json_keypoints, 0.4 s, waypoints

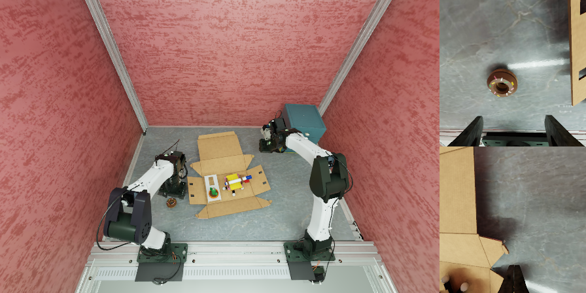R 474 -158 112, 38 31 -87, 18 -95 -26, 0. L 212 281 84, -11 10 -99, -15 -98 -9, 68. Camera -130 85 869, 64 -2 -77, -1 -100 2
{"right": {"points": [428.0, -195.0, 216.5, 471.8, -148.7, 114.4, 475.3, -167.7, 109.2]}, "left": {"points": [225.8, 268.7, 202.8, 205.7, 237.7, 80.4, 219.1, 324.6, 88.1]}}

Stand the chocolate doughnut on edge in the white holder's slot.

{"right": {"points": [427.8, -194.9, 216.4, 471.8, -148.7, 114.3, 475.3, -167.7, 109.1]}, "left": {"points": [277.5, 287.3, 165.7, 218.0, 256.6, 56.7, 240.0, 342.8, 56.6]}}
